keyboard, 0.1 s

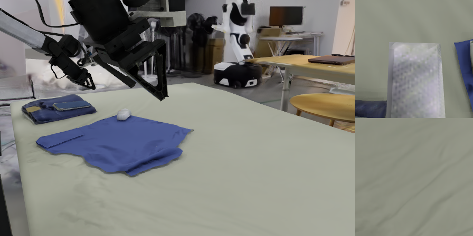R -50 86 432, 43 87 26, 52 0 -85, 92. L -376 264 1277, 50 73 46, 68 -1 -73, 36. Camera 402, 0 30 95, 100 0 0

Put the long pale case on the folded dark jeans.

L> a25 f1 w12 j1 x4
